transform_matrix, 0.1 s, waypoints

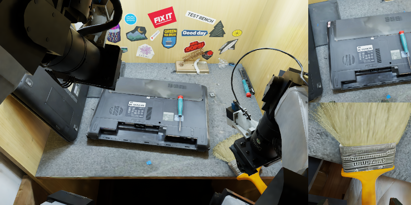R 132 -239 77, 3 -10 -99, 37 -92 10, 61. L 233 86 262, 58 -15 -80, -24 -97 0, 46. Camera -80 -2 550, 64 -1 -77, -1 -100 1
right matrix: 0.930 0.368 0.027 0.132 0.369 -0.924 -0.099 -0.239 -0.012 0.102 -0.995 0.077; gripper: 0.061
left matrix: 0.778 -0.238 0.581 0.233 -0.189 -0.971 -0.146 0.086 0.599 0.004 -0.801 0.262; gripper: 0.046

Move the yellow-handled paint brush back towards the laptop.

right matrix: 0.890 0.455 0.023 0.117 0.455 -0.885 -0.103 -0.251 -0.026 0.102 -0.994 0.068; gripper: 0.062
left matrix: 0.778 -0.237 0.581 0.233 -0.187 -0.971 -0.146 0.086 0.599 0.004 -0.801 0.262
